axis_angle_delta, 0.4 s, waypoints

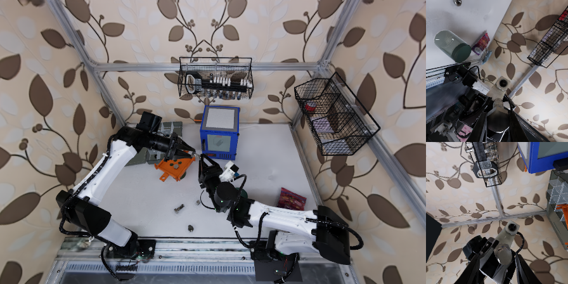R 247 -9 321, 91 40 9, -1 24 -97, 40. L 277 39 325, -5 -90 -42, 51 -39 77, 24. Camera -127 -61 895, 63 2 -78, 1 -100 -2

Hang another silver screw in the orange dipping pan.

right position: -2.4 0.9 -4.5; rotation: -0.68 0.71 0.20 15.8; gripper: 4.0
left position: 1.2 2.7 -1.6; rotation: 0.68 -0.60 -0.42 12.9; gripper: 0.0
